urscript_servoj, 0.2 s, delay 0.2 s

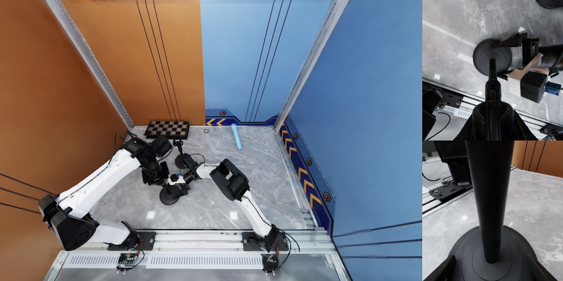R joints 47 138 88 -9 -70 -57, 223 158 29, -56 77 -30, 81 59 0, 78. L joints -32 88 86 -89 1 -57, 211 169 190, -2 -1 -100, 43 -90 0, 38. Camera -56 -62 796, 64 0 -77, 0 -100 0
servoj([0.8128, 2.4143, 1.5395, -0.1485, -1.2233, -0.9950]) # right
rq_move(41) # right
servoj([-0.5661, 1.5303, 1.4944, -1.5560, 0.0261, -0.9910]) # left
rq_move(152) # left

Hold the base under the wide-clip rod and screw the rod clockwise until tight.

servoj([0.8143, 2.4277, 1.5270, -0.1547, -1.1825, -1.0017]) # right
rq_move(42) # right
servoj([-0.5718, 1.5245, 1.4915, -1.5515, -0.0006, -0.0624]) # left
rq_move(154) # left
